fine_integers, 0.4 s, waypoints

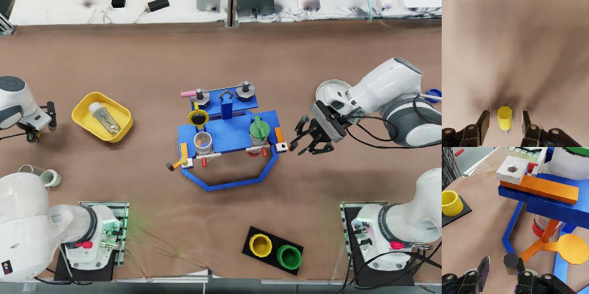R 238 -206 206, -31 57 -76, 87 49 1, 36. L 367 856 18, -14 43 -89, -95 -31 0, 41. Camera -14 30 934, 33 2 -94, 0 -100 -2
23784,-20579,20601,-12635,-21567,-4694,3604,36744,85612,1847,-22838,16498,5353,4144

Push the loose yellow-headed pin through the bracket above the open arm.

22193,-20376,20504,-12566,-21581,-4660,3611,36950,85496,1732,-22876,16583,5310,4212
